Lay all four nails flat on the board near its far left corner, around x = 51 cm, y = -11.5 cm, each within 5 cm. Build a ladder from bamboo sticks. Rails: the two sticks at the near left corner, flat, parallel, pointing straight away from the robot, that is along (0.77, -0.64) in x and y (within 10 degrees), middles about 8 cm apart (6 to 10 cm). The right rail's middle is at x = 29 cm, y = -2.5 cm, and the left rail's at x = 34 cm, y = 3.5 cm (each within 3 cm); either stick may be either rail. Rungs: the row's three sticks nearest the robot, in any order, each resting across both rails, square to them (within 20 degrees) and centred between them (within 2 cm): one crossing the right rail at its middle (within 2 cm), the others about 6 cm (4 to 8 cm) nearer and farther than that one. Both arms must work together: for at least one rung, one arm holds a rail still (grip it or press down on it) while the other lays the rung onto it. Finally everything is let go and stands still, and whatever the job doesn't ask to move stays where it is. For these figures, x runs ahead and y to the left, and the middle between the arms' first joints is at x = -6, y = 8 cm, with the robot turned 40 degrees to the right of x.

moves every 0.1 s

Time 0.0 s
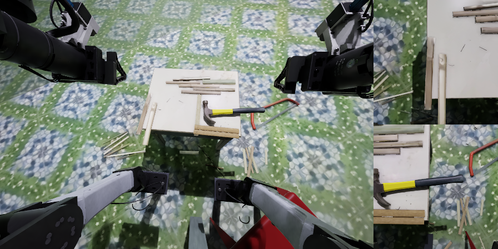C569 R565567298503590544600500492092 L444566309506589546599499490092

L508511505498495497460
L517521510496489494460
L531538518492479490460
L539550523489470486472
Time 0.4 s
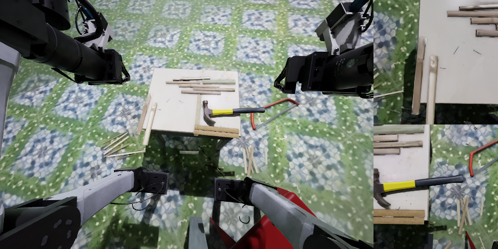C569 R565567298503590544600500492092 L451574313508590542600493497035

L543559526487463484483
L543561526486458484500
L543559526486456486500
L543559526486455486500
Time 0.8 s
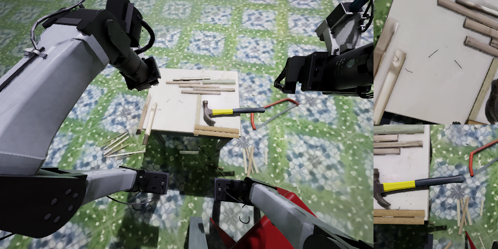C569 R565567298503590544600500492092 L468595322509595531593481532025

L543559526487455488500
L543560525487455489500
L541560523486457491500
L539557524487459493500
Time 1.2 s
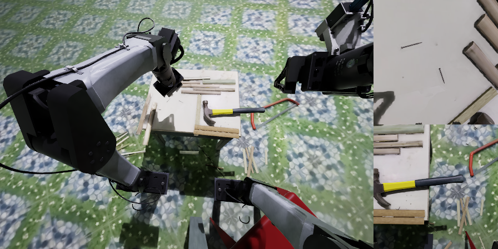C569 R565567298503590544600500492092 L482619329506599516571485568025

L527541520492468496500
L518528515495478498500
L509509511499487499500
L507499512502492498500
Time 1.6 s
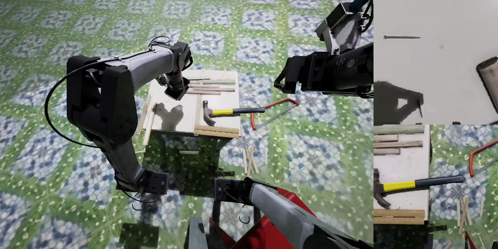C569 R565567298503590544600500492092 L486630330503600508555492583025

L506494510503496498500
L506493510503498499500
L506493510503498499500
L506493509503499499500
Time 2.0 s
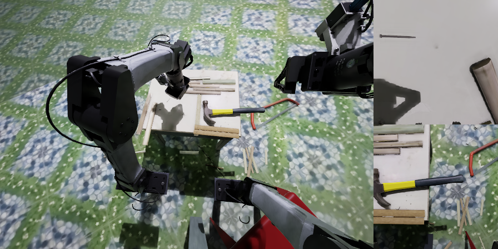C569 R565567298503590544600500492092 L487629332504600509553490584025

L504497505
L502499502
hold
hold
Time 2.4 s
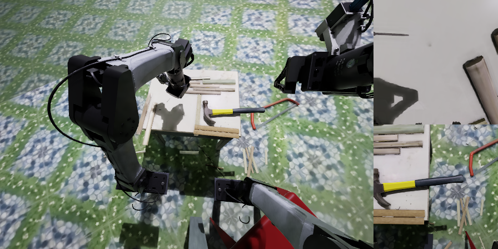C569 R565567298503590544600500492092 L488629333505599510553489584025

hold
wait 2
L501500490500495499500
L503500479500491498500
L505501463500485497500
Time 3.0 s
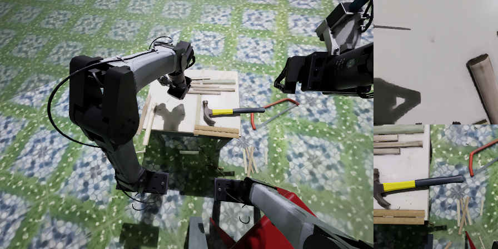C569 R565567298503590544600500492092 L489631330504599510549489586025

L505496451500481496500
L505490457502481495500
L503490465502482495500
L499494478501487497500
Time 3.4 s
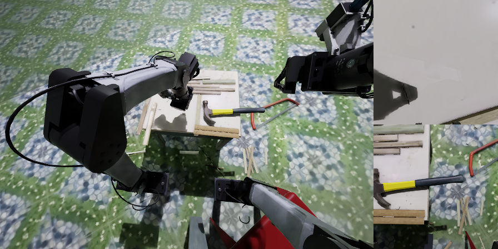C569 R565567298503590544600500492092 L492630318506599512535487593025

L496496486500491498500
L495497492500495499500
L495496493
L495496494
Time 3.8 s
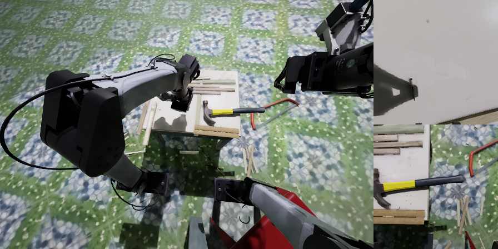C569 R565567298503590544600500492092 L492630317506599512530487595025

L495496494
L496496495
L498497497
L499499499
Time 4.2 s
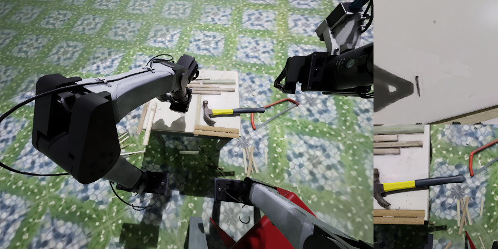C569 R565567298503590544600500492092 L491628315507599513529486595025

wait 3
L499513496496500502500
L498525494492500504500
L497531492491500505500
L496535491489500506500
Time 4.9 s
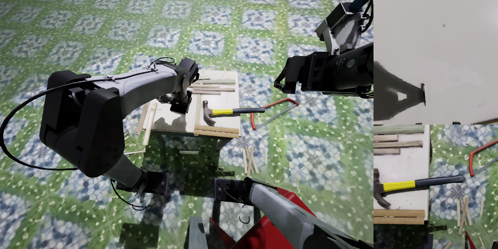C569 R565567298503590544600500492092 L491633314504600508529491595025

L497529492491500505500
L498524494493500504500
L498520495494500503500
L498519495494500503500
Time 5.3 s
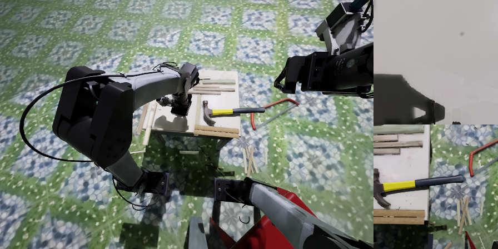C569 R565567298503590544600500492092 L490637313502600503529497596025

L498518495494500503500
L499517495495500503500
L499514496496500502500
L499512497496500502500
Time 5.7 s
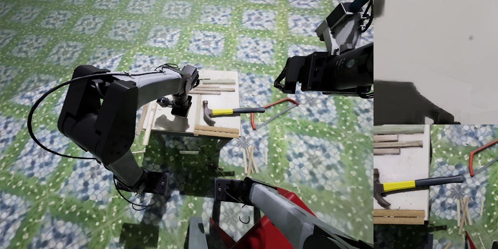C569 R565567298503590544600500492092 L490639312500600501529499596025

L499511497496500502500
L499511497497500502500
L500511498497500501500
L500510497497500502500
L500509498497500501500
L500508498
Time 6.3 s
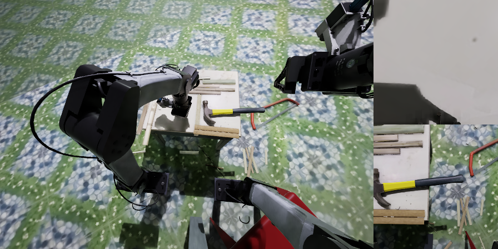C569 R565567298503590544600500492092 L489640312500600500529500596025

L500506499498501501486
L501505499499501501486
L501505500499501500489
L501506500499501501495
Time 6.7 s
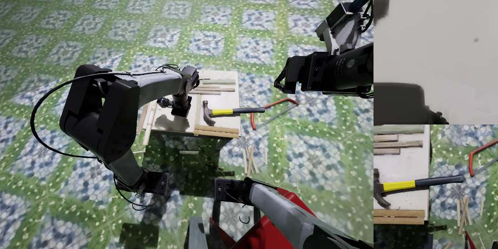C569 R565567298503590544600500492092 L489640312500600500529500596007

L501505500499501500491
L501504500499501500495
L502497502501501499500
L503490504503501498500
L506467509510501494500
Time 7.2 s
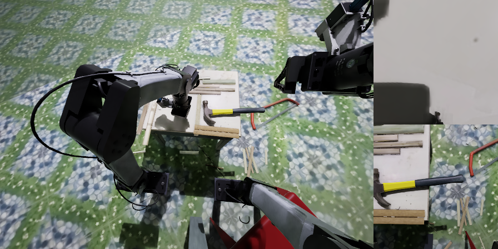C569 R565567298503590544600500492092 L489639312500600500529500596000

L508444514517501490500
L496437542522514492500
L482444565523526497500
L466468580519537506500
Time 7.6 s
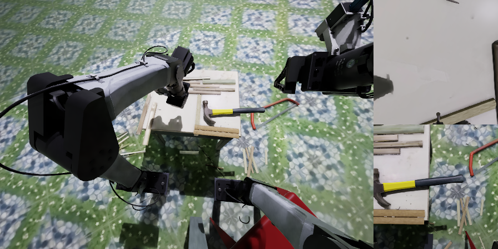C569 R565567298503590544600500492092 L489625321508598517535481592000

L456484583516545512500
L453498579512550517500
L452501577511552520500
L452497577512553520500
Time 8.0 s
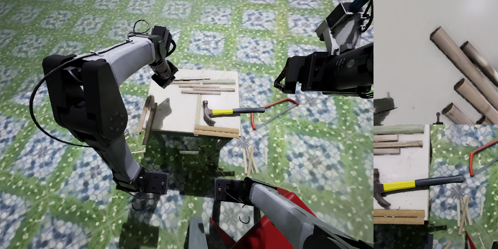C569 R565567298503590544600500492092 L474623347506596527570477568000

L452495575511553521500
L454496569509550521500
L457498564508547521500
L465508551505540518500
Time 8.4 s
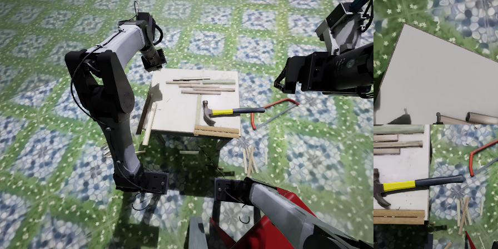C569 R565567298503590544600500492092 L458624372502594533597489523000

L470516542503534515500
L480524525499524510500
L487528513497516507500
L492528501495510504500
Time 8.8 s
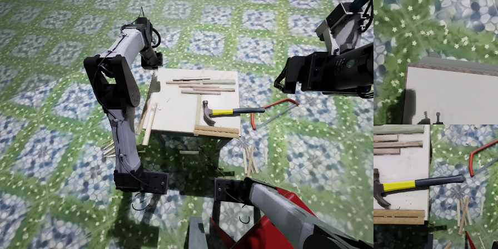C569 R565567298503590544600500492092 L453634379501595530600499501000

L494527496494506502500
L494516497496503501500
L495509499498502501500
L495504501
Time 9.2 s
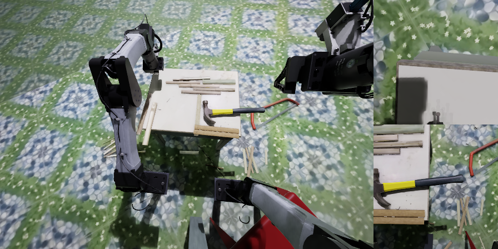C569 R565567298503590544600500492092 L453639377500597526600500498000

L495503502
L495503502
L495502502
L495502502
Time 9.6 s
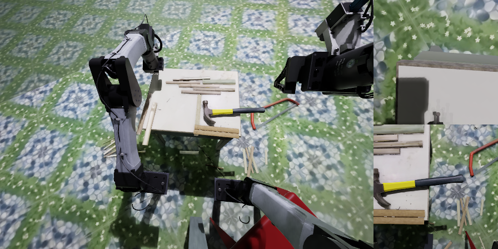C569 R565567298503590544600500492092 L453639377500597526600500497000

L495502502
L496502501
L498502501
hold
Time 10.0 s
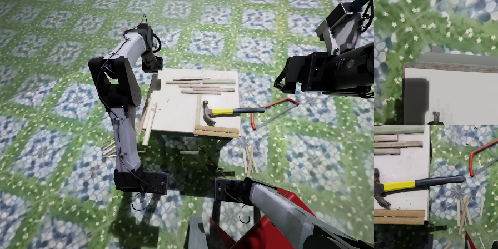C569 R565567298503590544600500492092 L452639378500597526600501497000

hold
L500502499
L500502499
L500501499499500499521
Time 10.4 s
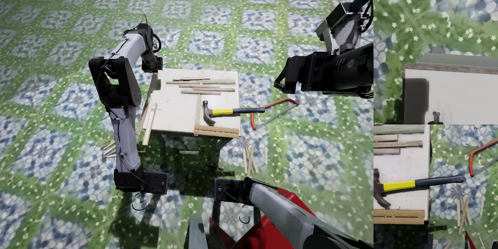C569 R565567298503590544600500492092 L452639378500597526600501497004

L500501499499500499521
L501472503505500499514
L501444507511500500500
L509431491512507501500
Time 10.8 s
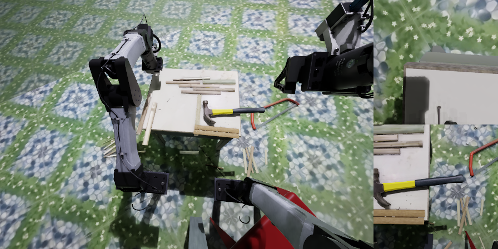C569 R565567298503590544600500492092 L451638377500597526600501497020

L517418476513513503500
L529429455508522505500
L538452442503528507500
L546478430497533507500
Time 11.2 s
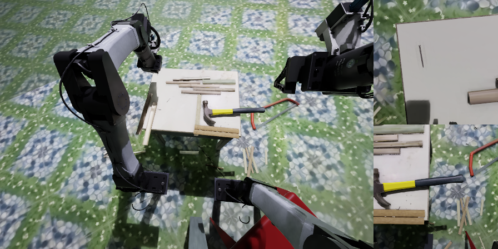C569 R565567298503590544600500492092 L457624362501596527597505478020

L546493426494535507500
L538498429492533506500
L533498435492530505500
L521501451492521503500
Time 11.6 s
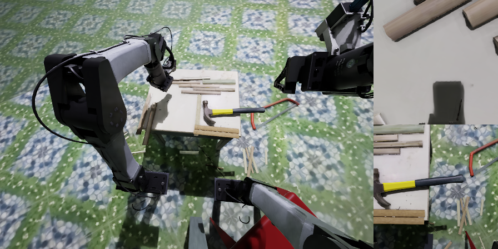C569 R565567298503590544600500492092 L468629339501599512585505448020

L512505464491513502500
L506499481496507501500
L505495490499504500500
L505494493
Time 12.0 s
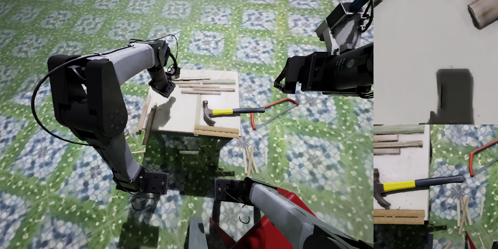C569 R565567298503590544600500492092 L469631334500600506582503442020

L505494493
L505494494
L505494494
L504494495
L504493497
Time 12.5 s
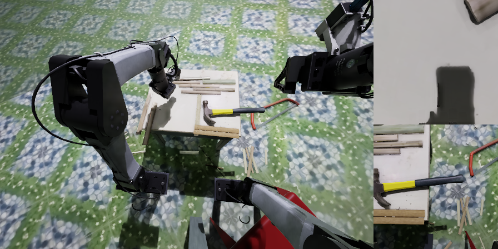C569 R565567298503590544600500492092 L469631333500600504581502441020

L504492499
L502492500
L501494500
L500498500
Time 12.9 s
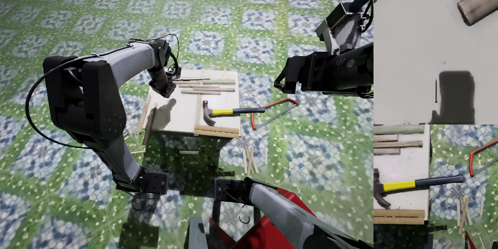C569 R565567298503590544600500492092 L470629333501600506581503441020

hold
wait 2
L500512505501500500500
L500523509502500499500
L500528506499500500500
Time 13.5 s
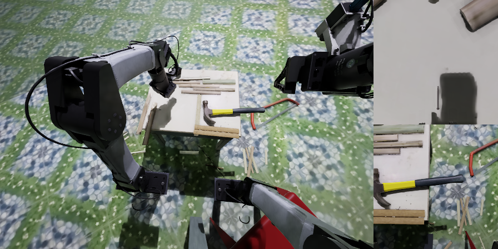C569 R565567298503590544600500492092 L470630334501600509580504441020

L498531499494500501500
L498531496493500502500
L498529496493500501500
L498525496494499501500
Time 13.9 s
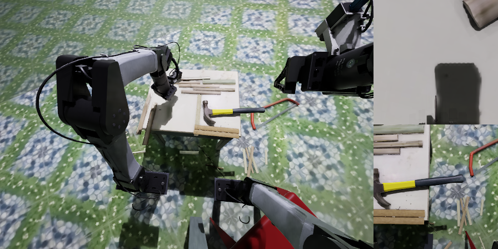C569 R565567298503590544600500492092 L470636333500600505580503440020

L497523495493499501500
L498521496494499501500
L498520496494499501500
L498517497495499501500
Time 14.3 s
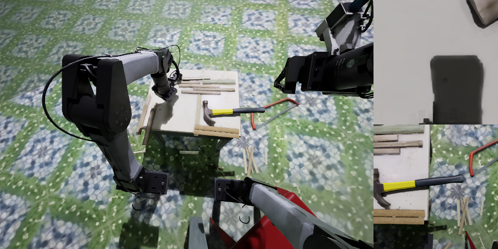C569 R565567298503590544600500492092 L470638332500600502580502440020

L498515498496499501500
L498514499497499501500
L498514498497499501500
L498514498496499501500
L498514498496499501500
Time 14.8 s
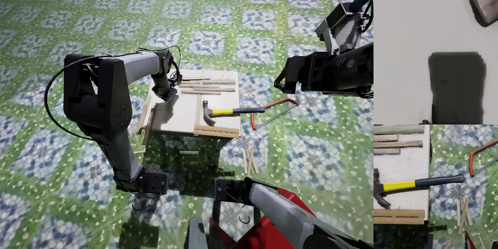C569 R565567298503590544600500492092 L470639332499600501580501440020

L498511499
L499508500
L499508500
L500507500499500500491
L500505501499500500491
